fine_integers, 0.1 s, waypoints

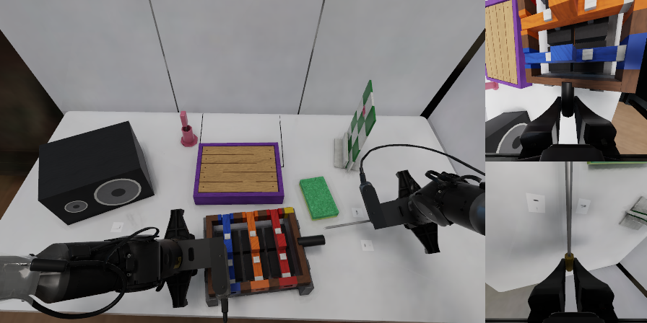R 286 -376 77, 33 -29 -90, 94 17 29, 13. L 191 92 79, 35 -13 -93, -93 -11 -34, 21. Camera 3 -16 637, 61 1 -79, 1 -100 0
28591,-37558,7714,17739,20116,-30,1336,19072,9196,7871,-21716,19944,-5274,2143

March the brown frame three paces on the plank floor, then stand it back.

31104,-34355,8817,17923,19182,1347,0,19073,9195,7869,-21682,19982,-5297,0
